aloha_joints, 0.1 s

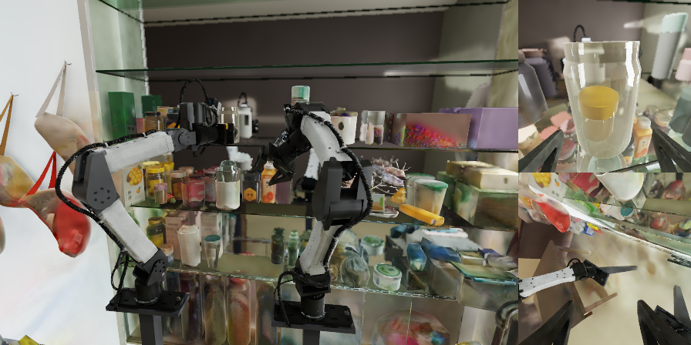R joints 18 62 93 -90 -34 13, 145 -80 452, 23 67 -70, 34 -73 -59, 66. L joints -33 62 74 -10 -19 1, 331 84 569, 97 -23 2, -23 -97 -1, 94. Camera -650 -167 637, 97 12 -21, 12 -99 0
[-0.570, 1.083, 1.284, -0.181, -0.335, 0.017, 0.99, 0.322, 1.077, 1.618, -1.563, -0.602, 0.231, 0.70]

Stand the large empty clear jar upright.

[-0.612, 1.013, 1.262, -0.200, -0.404, 0.028, 1.00, 0.322, 1.077, 1.618, -1.563, -0.602, 0.231, 0.70]
